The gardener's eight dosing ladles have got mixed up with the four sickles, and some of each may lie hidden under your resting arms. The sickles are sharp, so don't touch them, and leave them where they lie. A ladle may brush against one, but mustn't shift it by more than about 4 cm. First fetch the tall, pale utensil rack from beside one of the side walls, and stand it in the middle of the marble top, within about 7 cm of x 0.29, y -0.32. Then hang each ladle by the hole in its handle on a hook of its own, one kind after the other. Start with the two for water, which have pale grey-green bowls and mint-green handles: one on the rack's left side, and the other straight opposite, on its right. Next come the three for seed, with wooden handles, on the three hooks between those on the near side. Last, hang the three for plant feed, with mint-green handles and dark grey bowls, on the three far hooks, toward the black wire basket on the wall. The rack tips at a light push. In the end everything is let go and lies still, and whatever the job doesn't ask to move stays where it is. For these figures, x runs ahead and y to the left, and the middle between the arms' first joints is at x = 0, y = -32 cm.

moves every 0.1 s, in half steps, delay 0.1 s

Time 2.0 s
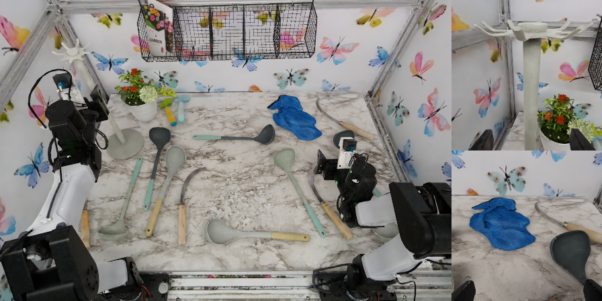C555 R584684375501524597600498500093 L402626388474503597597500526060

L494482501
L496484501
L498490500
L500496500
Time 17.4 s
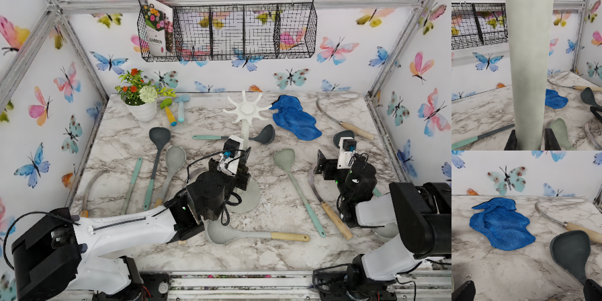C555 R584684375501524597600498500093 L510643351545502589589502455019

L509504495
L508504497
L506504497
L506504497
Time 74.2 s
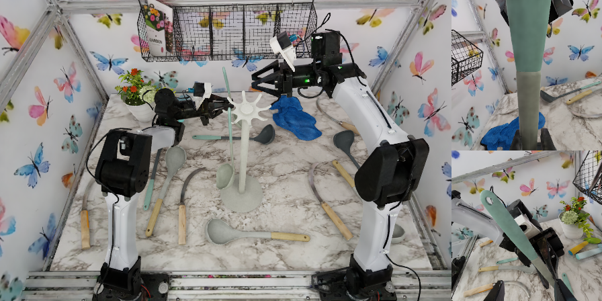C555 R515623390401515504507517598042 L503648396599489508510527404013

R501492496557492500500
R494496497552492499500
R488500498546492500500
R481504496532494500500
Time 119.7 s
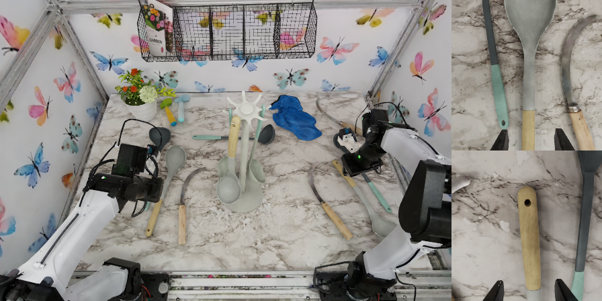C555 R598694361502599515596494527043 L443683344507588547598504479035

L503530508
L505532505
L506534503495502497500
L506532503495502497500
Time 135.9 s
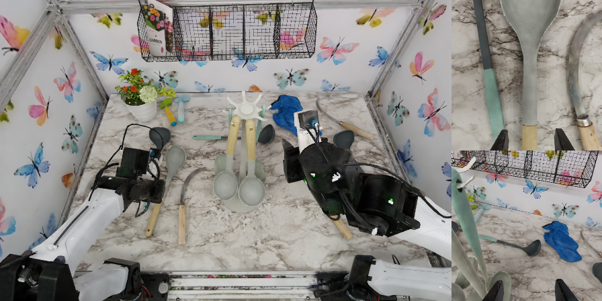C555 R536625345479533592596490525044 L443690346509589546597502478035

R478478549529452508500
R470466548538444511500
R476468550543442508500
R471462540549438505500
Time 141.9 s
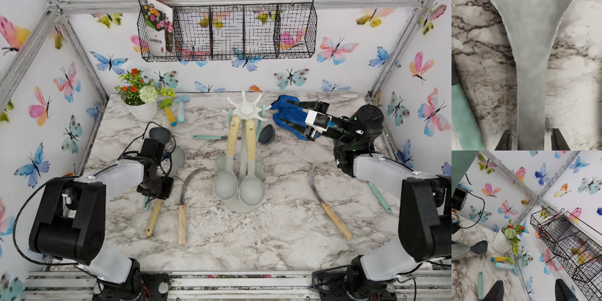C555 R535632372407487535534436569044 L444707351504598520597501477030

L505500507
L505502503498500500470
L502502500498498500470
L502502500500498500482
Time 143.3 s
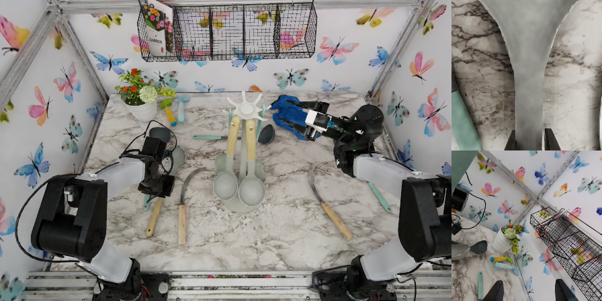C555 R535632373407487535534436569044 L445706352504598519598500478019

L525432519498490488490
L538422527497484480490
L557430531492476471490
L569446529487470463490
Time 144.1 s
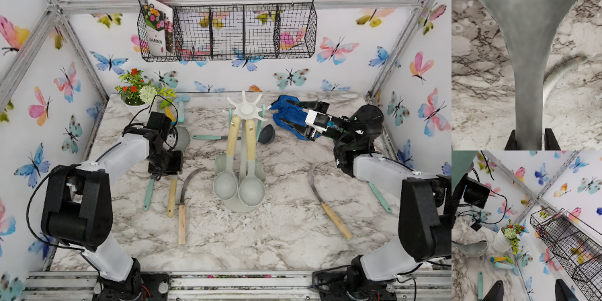C555 R535632373407487535534436569044 L459693363524596517597476499019

L554440523481472448490
L546434524479472446490
L543428535479472446490
L544426539479474446490
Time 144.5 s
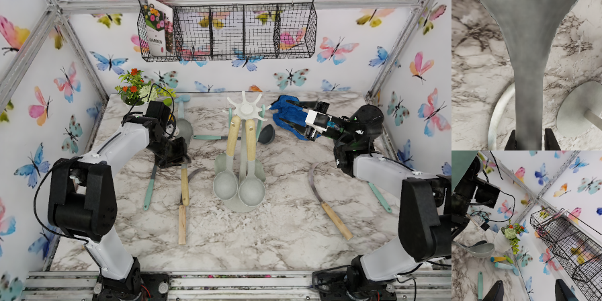C555 R535632373407487535534436569044 L466684370545588515587453516019

L551426546477474447490
L553424551475472447490
L558428553471472449490
L561432550471474451490
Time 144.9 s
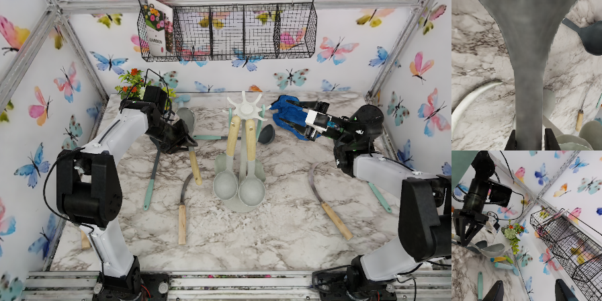C555 R535632373407487535534436569044 L473676379559579515574439529019

L547446534475480461490
L556448525473484461490
L566444523472486457490
L557450519477490463490
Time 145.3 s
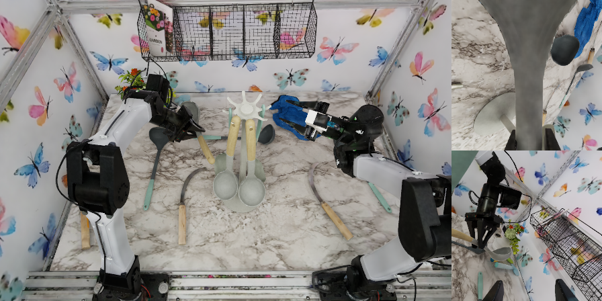C555 R535632373407487535534436569044 L480670387571569514557432546019

L568448509479494461490
L577440504478496459490
L573440506482498460490
L581434503485502462490
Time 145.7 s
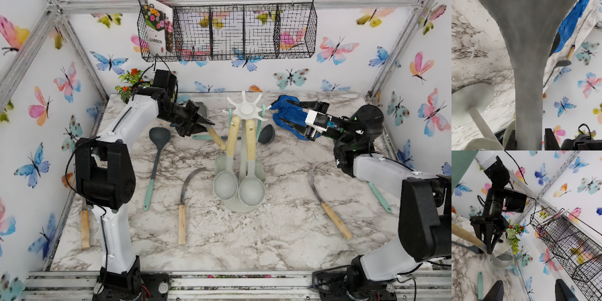C555 R535632373407487535534436569044 L490666388579560510545430555019

L583432503485504462490
L591428500483506462490
L568440499488506469490
L568440497486506472490
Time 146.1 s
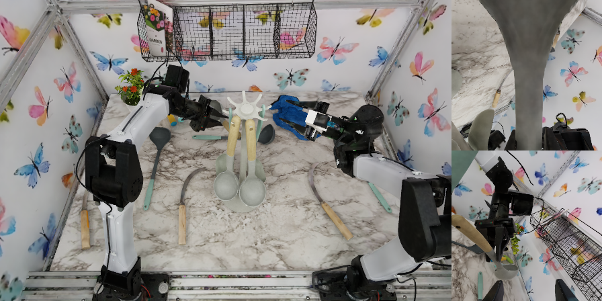C555 R535632373407487535534436569044 L502660388586551505537430561019

L570440499486506474490
L583434501484508474490
L566444497489508477490
L562446494489510477490
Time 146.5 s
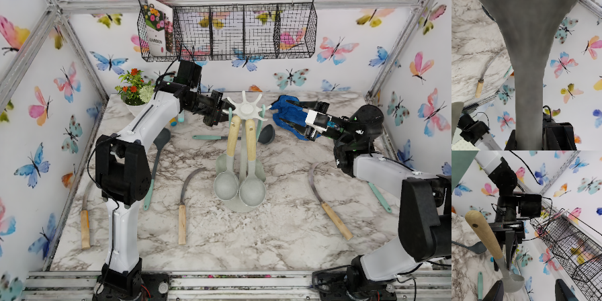C555 R535632373407487535534436569044 L513655388590544501533431565019

L551452491487508480490
L550450497489508481490
L542454498492506483490
L533460493494508485490
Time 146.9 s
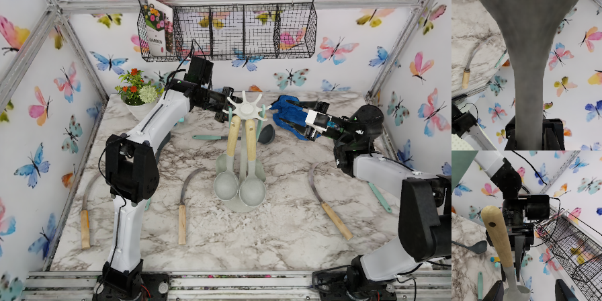C555 R535632373407487535534436569044 L520651389592540498530434569019

L529464492496508484490
L525464495498508486490
L524466497498506486490
L524464495500508486490
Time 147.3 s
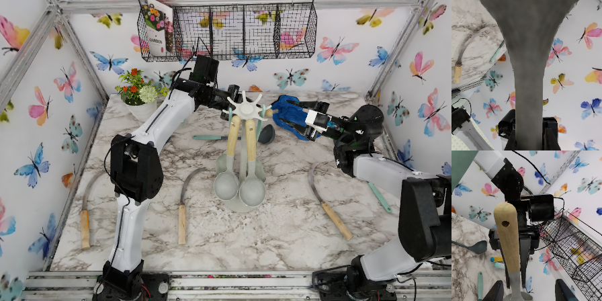C555 R535632373407487535534436569044 L523650389593538497529435571019

L523464493500508486490
L524466495500508486490
L520468495500508488490
L515470494503508490490
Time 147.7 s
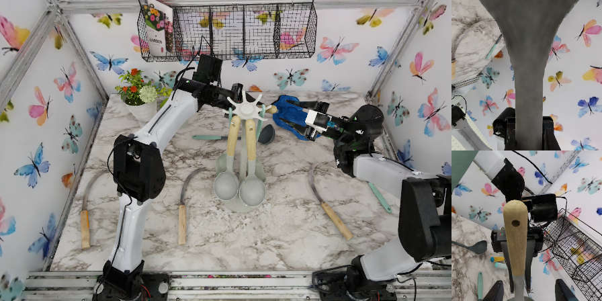C555 R535632373407487535534436569044 L526649389593536496527436572019

L509472495503508490490
L505474493503508490490
L505476493503508490490
L505476493505506491490
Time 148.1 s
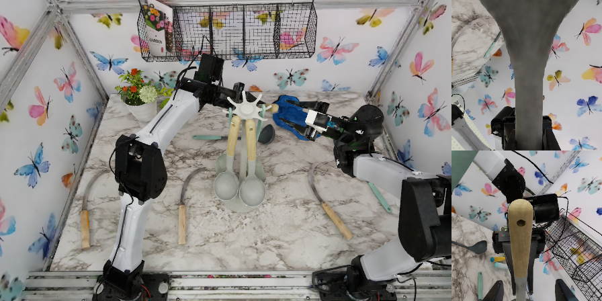C555 R535632373407487535534436569044 L526648388594535495527436572019

L503478495505506491490
L502482498503504494490
L502486498
L500492500
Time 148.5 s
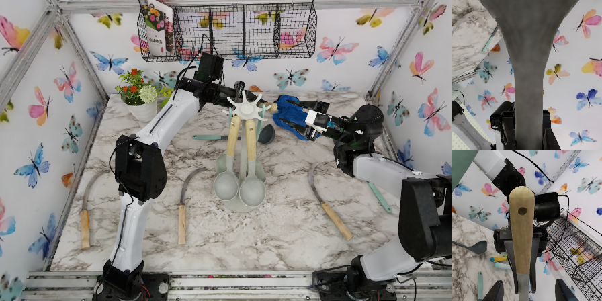C555 R535632373407487535534436569044 L527645388595531493527434570019

hold
hold
hold
R486498504503496504500
R473496508507490507500
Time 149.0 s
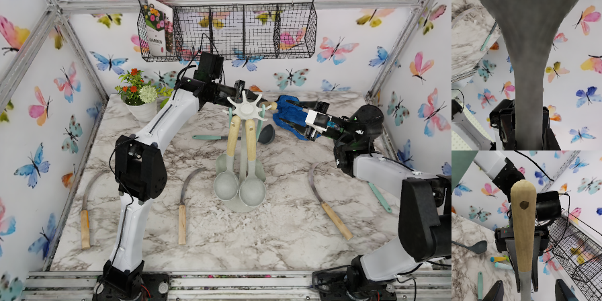C555 R534632373407487534534436569044 L527645388595531493527434570019

R459492510505486509500
R457488508505484507500
R462480501505486507500
R474480500505490505500
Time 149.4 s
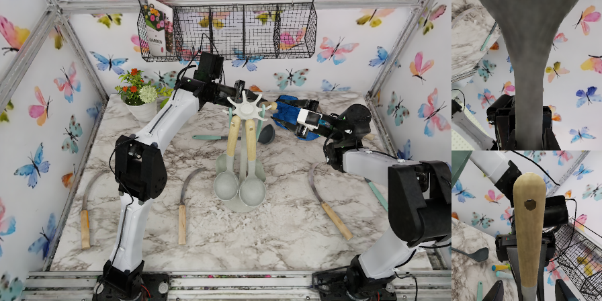C555 R527632375405483526531435569044 L527645388595531493527434570019

R478488499503492504500
R482494500500494502500
R480496501500494502500
R482498502498494500500
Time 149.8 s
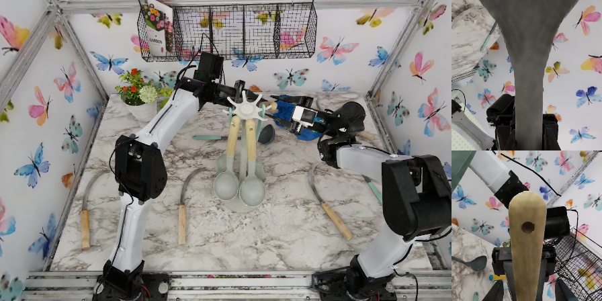C555 R524630375405481523530434569044 L527645388595531493527434570019

R486498502
R488498504498496500500
R486500504498494500500
R486504504496494501500
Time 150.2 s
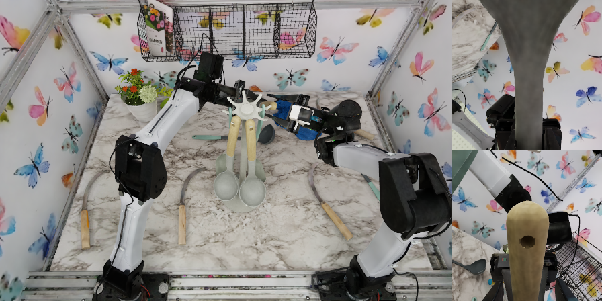C555 R522629375404480521529433568044 L527645388595531493527434570019

R490504501
R495504497
R497502496
hold
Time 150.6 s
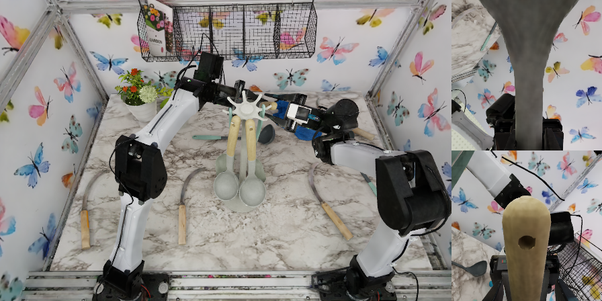C555 R521629376404480521529434569044 L527645388595531493527434570019

hold
R498502498498498498494
R498502498500498498494
hold
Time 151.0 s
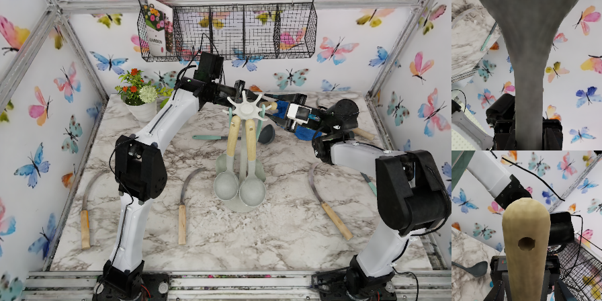C555 R521629376404480520528434570039 L527645388595531493527434570019

hold
hold
hold
hold
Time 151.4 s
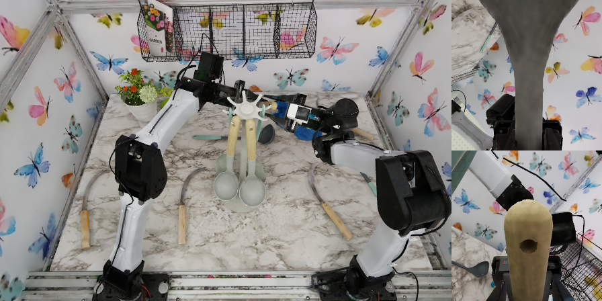C555 R521630376404481520527435570039 L527645388595531493527434570019

hold
hold
hold
hold
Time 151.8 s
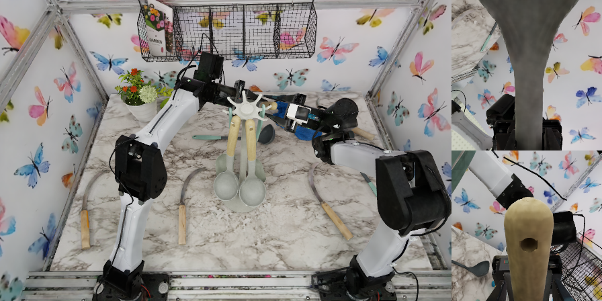C555 R521630376404481520527434570039 L527645388595531493527434570019

R500498500500500500493
R500498500500500500493
hold
hold
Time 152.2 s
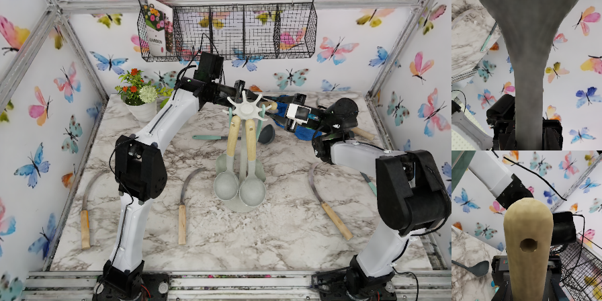C555 R521630376404481520527434570033 L527645388595531493527434570019

hold
hold
R500500500500500500467
R500500500500500500467
R500498500500502502480
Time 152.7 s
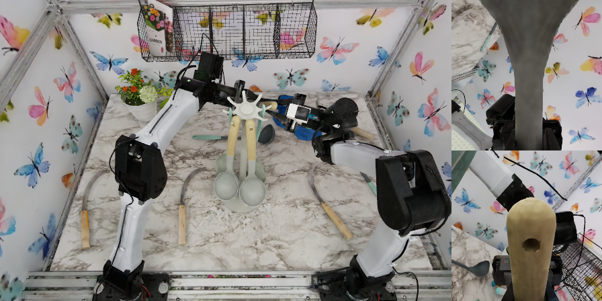C555 R520630376404481519527434570021 L527645388595531493526434571019

R502500500500502502480
R500500500500502502480
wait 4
R505488495494504501490 L500500500500500502517
R509478491488508500490 L500500500500500502517
R518460481477512497490 L500500500502500500515
R526438470471516496490
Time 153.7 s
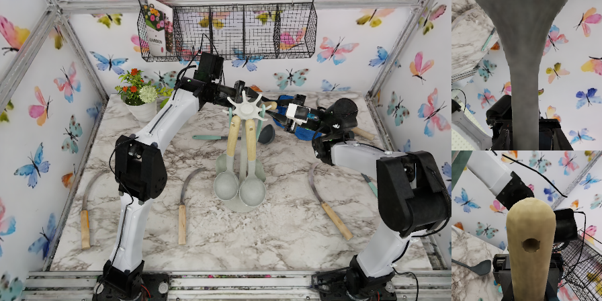C555 R521628374404483524529440575021 L527646388595531493527435571034

R533424461465522497490 L481494507
R539430460457526496490 L461490509504500501500
R540456466451526495490 L435490515506498503500
R537476473447526493490 L412488522507496505500
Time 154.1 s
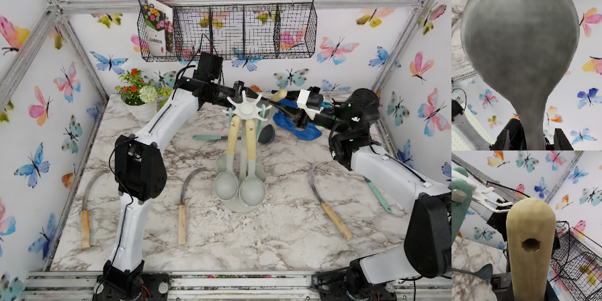C555 R525614367407486535536449578021 L524645389594533494527434570034

R530490484453522494490 L418494519506496503500
R528488482459522495490 L417498515509498505500
R527482474465522495490 L422504508509500507500
R525474464467520496490 L416502509513500508500
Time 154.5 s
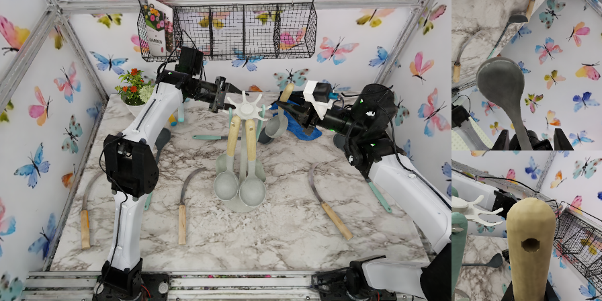C555 R529614364412498547545466583021 L510646393593536500527431568034

R518470467477514497490 L434502507509500507500
R515472464477514497490 L433516509510498511500
R515480460475514495490 L429526510512498515500
R515482449471516494490 L417534513515496518500
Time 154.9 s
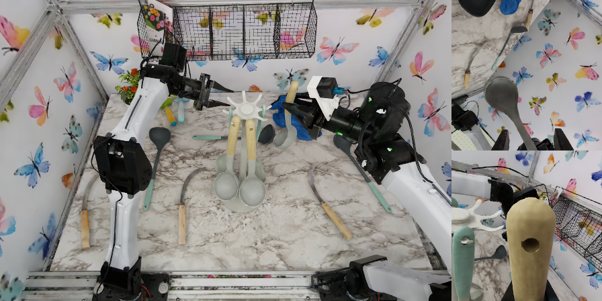C555 R531612359417508555552477582021 L498646396591541505529427562034

R514478456479512497490 L431528513512496516500
R509484444475514493490 L427528510517496524500
R503498433466516488490 L426526504522498531500
R496506414457516484490 L437520496527500539500
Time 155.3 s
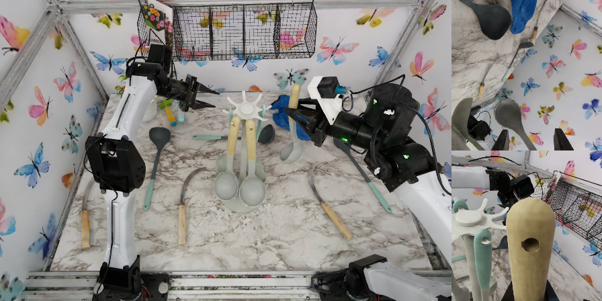C555 R530611351422521559557486581021 L487650398586550510536426556034

R497508404455516482490 L444506491530500544500
R506510428466516486490 L462492489525500535500
R504528443466516484490 L481470480529502534500
R500540452465516482490 L493456477533502538500
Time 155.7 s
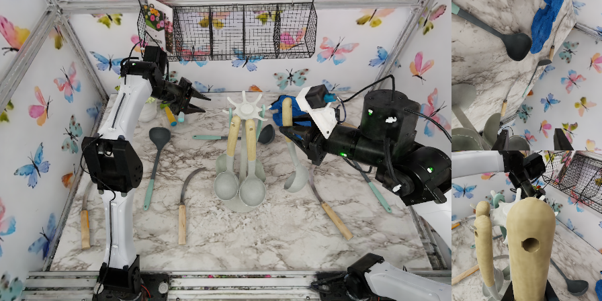C555 R528614340427538557560495580021 L482653398576563517549428548034

R484540472474512487490 L500450474538502541500
R475536495483510494490 L506450473538502543500
R489522512492510497490 L499458480536500546500
R495512511496506501490 L486470490537498548500
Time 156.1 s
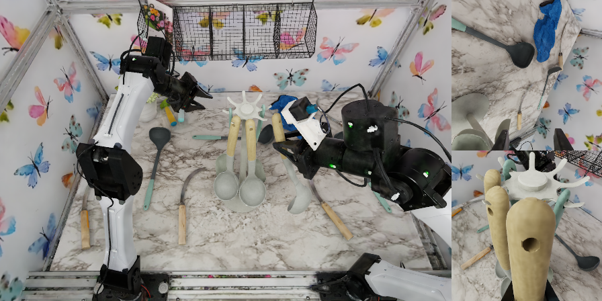C555 R524620337433548556563498577021 L485646394563572527565431533034

R499496504 L475476497535496548500
R500490498 L467474498537496549500
R498488498503498506490 L464470499537498549500
R498488498503498506490 L462468499537500549500
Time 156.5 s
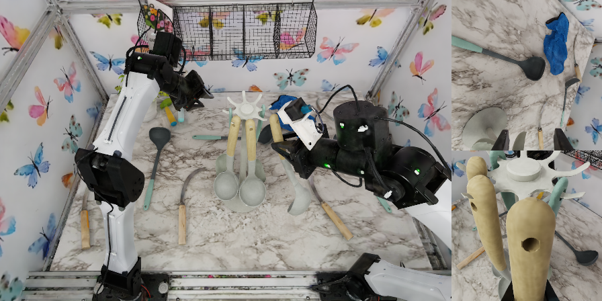C555 R525621338433548557564499577021 L483643394547579539579443522034

R498488498503498506490 L460468501537500549500
R500488498 L460470503535500552500
R500490498 L462466503535500552500
R499492496 L466460505537500551500
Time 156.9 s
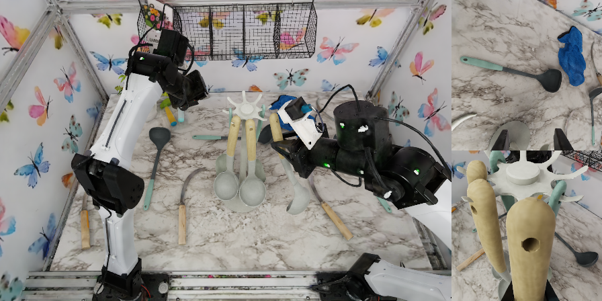C555 R524620338433547557564499577021 L480641394530582549591460513034

R499496496 L466454505539500551500
L468448504541498551500
L469442506541498551500
L471438508541498549500
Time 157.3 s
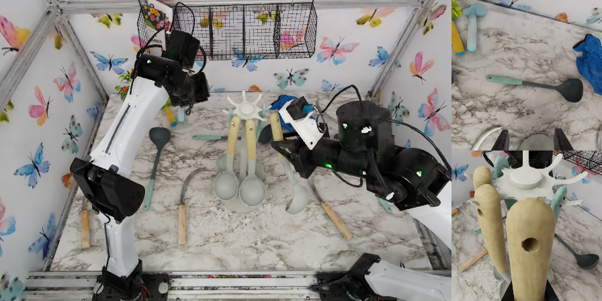C555 R524620338432546557564499577021 L478638393514579559597478505034

L469438510541498549500
L469440510539496551500
L468444514537496548500
L470448518536494544500
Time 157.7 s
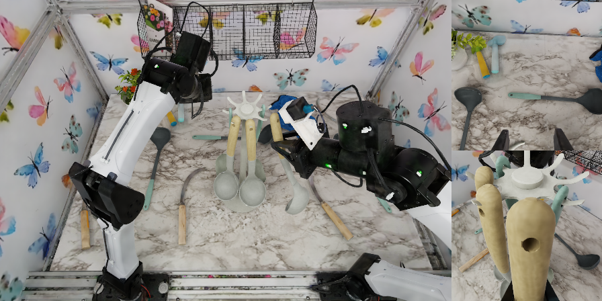C555 R524620337432546557563499577021 L477632394499571570600501501034

L470460520529494532500
L473468522523492523500
L477470521520494513500
L481478521515494510500
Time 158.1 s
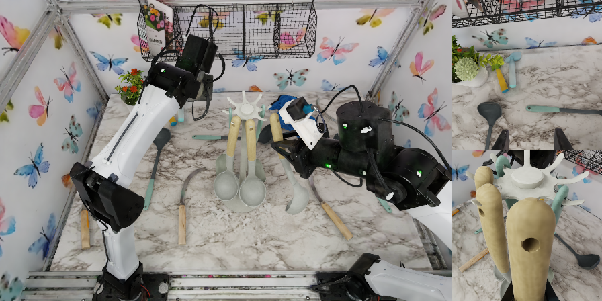C555 R524620337432546557563499577021 L475631397490564576599514501034

L483484521513494508500
L486484518513494506500
L488486514511494505500
L487490510508494503500
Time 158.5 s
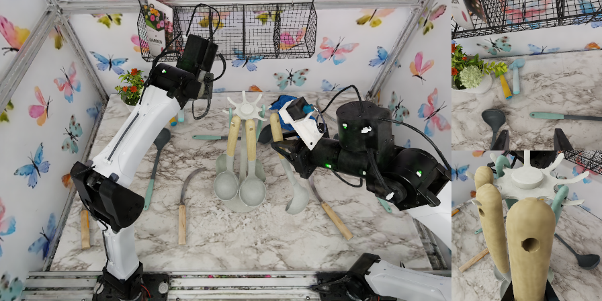C555 R524620337432546557563499577021 L475630398489561578599516501034

L487492508506494503500
L487494508506494503500
L487492506506494503500
L489492506504494501500
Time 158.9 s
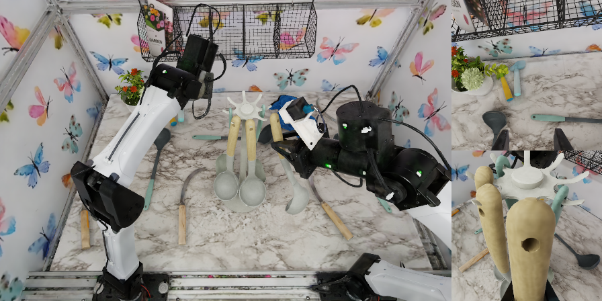C555 R524620337432546557563499577021 L474630399487560579598518502034

L490490503
L492490501
L496492501
L498492500
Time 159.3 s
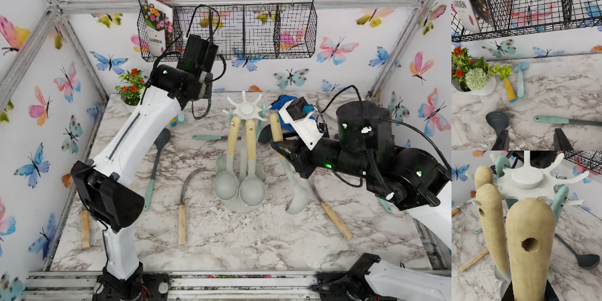C555 R524620337432546557563499577021 L473630399486560579598519504034

L500492500
L500492500
L500492500
L500496498
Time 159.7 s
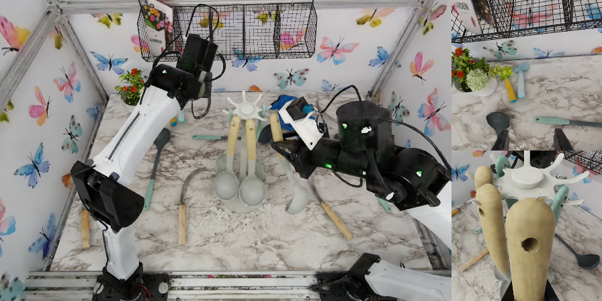C555 R524620337432546557563499577021 L473629400486559579598518504034

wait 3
R496500503
R492502503498500498490
R491504505
R491506507
R495502507
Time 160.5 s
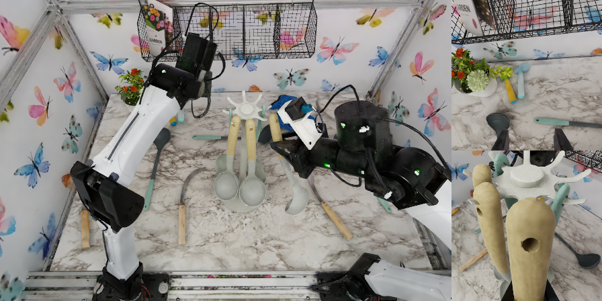C555 R524621338432547556563499577021 L473629400486559579598518504034

R497498505
R497498505
R497498505
R495498505500500498490
R493500507
R493498505
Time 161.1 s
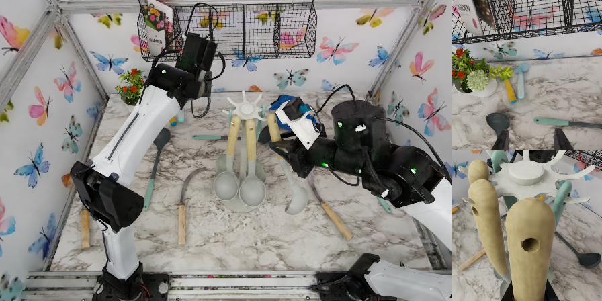C555 R523622339433549555563500577021 L473629400486559580598518504034

R496492503500498500490
R496490501
R496490501 L502504500
R494494503 L502504500
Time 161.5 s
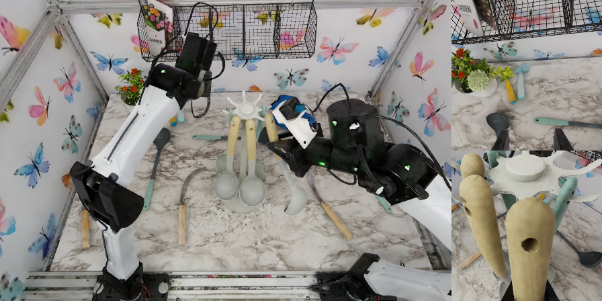C555 R522623339433549555563500578021 L473628399486559580598518504034

R493496505500500500490 L502504500
R491498507
R489498508498498498490
R493498505
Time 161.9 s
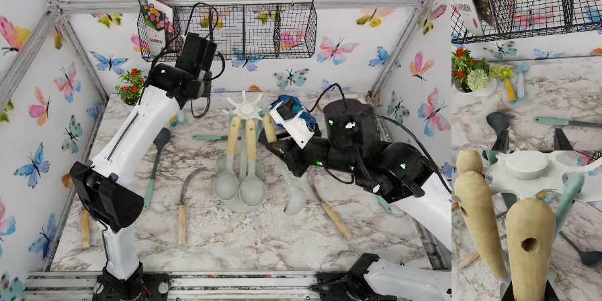C555 R521624340433551554563500578021 L473629399486559579598518504034

R496502503
hold
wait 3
R502500500500502498516
R502500500500502498516
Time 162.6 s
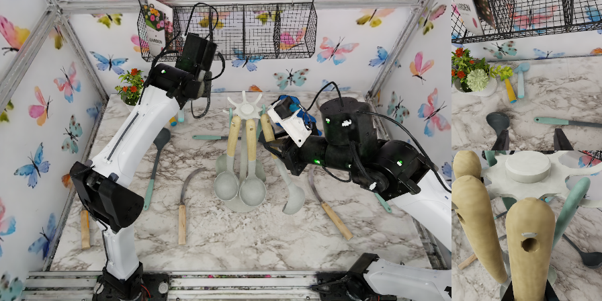C555 R521624340433551553562501578021 L473629399486559579598518504034

R502500498500500498514
hold
hold
hold
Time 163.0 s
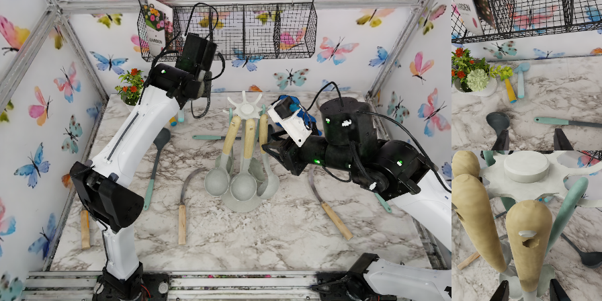C555 R521624340433551554563500578035 L473629399486559579598518504034

hold
hold
R517490490
R532480482
